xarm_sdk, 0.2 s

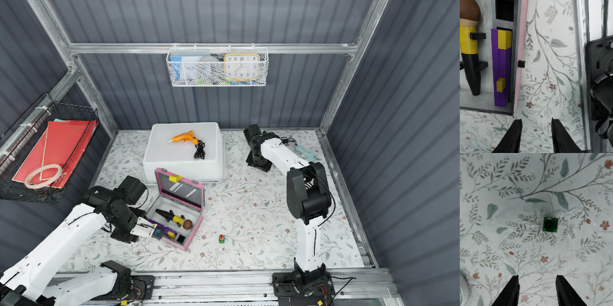R 435 -198 95, 31 -14 -94, -45 -89 -1, 37. L 136 249 130, 2 -2 -100, -96 28 -2, 30. Camera -133 -60 867, 64 0 -77, -2 -100 -1
right.set_servo_cartesian([434.5, -198.1, 95.4, -179.1, -20.1, -27.2])
right.set_gripper_position(347)
left.set_servo_cartesian([135.5, 248.6, 130.1, -178.8, -0.6, -106.3])
left.set_gripper_position(286)

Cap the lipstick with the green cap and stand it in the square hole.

right.set_servo_cartesian([452.1, -215.9, 85.3, -179.9, -22.0, -28.0])
right.set_gripper_position(351)
left.set_gripper_position(288)
